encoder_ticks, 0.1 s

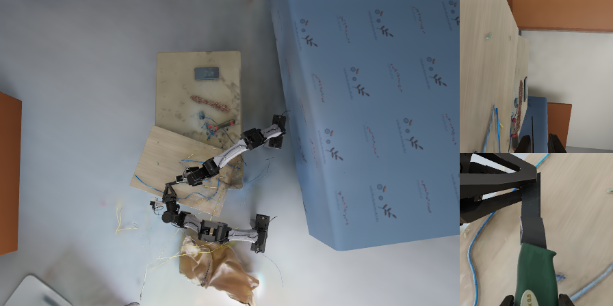R joints 43 134 113 -27 13 13, 471 82 98, 62 28 -73, 41 -91 0, 36. L joints -2 144 91 47 64 -86, 568 142 95, 40 -91 -7, 6 -5 100, 16. Camera 227 90 1496, 2 -14 -99, -98 -19 0
2539,3570,3329,1744,2198,2200,36,2026,3682,3080,2577,2774,1075,16

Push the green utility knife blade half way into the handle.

2540,3568,3330,1748,2199,2200,0,2030,3684,3078,2578,2773,1073,0
